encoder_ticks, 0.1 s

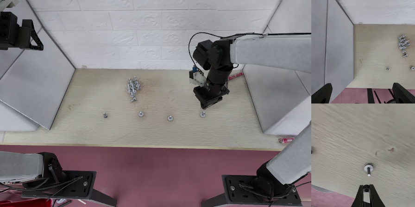R joints 27 99 69 -60 -2 0, 265 -168 67, -2 3 -100, 46 -89 -3, 11. L joints 14 76 98 -83 5 11, 274 360 312, 50 3 -87, 2 -100 -2, 92. Camera -83 -5 556, 59 3 -81, 3 -100 -2
2353,3170,2830,1360,2024,2044,11,2203,2911,3167,1103,2107,2178,92

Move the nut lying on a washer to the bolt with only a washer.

2349,3172,2819,1388,2021,2039,7,2203,2911,3167,1103,2107,2178,92
